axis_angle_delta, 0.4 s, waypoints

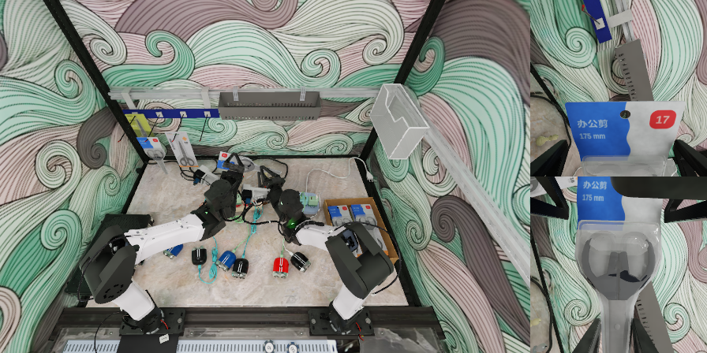R 421 -49 273, 87 46 16, -2 -29 96, 29. L 424 55 305, 100 1 1, -1 -32 95, 95. Camera -108 -69 883, 64 1 -77, 0 -100 -1

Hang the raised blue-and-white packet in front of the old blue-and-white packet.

right position: 0.1 0.0 0.0; rotation: -0.38 0.51 0.77 0.4; gripper: 2.3
left position: 0.2 -0.2 0.1; rotation: 0.15 -0.18 -0.97 1.3
